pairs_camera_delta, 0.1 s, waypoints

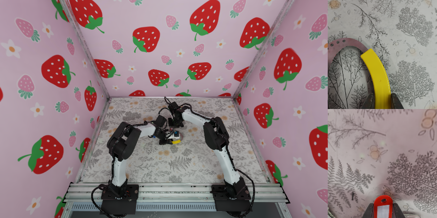R 60 133 1006, -24 49 84, 97 4 26, 21. L 52 229 926, 63 54 56, -11 77 -63, 19. Camera 888, 0 -63 -77

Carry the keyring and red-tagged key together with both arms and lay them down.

R: position x=-2 y=+0 z=+2 rotation rx=+1.7 ry=+0.0 rz=+0.4 grip=-21 | L: position x=-3 y=+14 z=+3 rotation rx=-1.5 ry=+1.9 rz=-0.3 grip=-19
